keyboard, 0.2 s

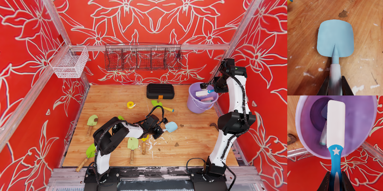R 474 623 575, 19 92 36, 2 -37 93, 21. L 123 865 397, 65 71 27, 43 -5 -90, 20. Camera 894, 0 77 64, 100 0 0

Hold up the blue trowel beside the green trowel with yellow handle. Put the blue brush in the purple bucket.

R> f26 w10 k2 e2 x21 L> a1 r1 w1 q6 j1 x20
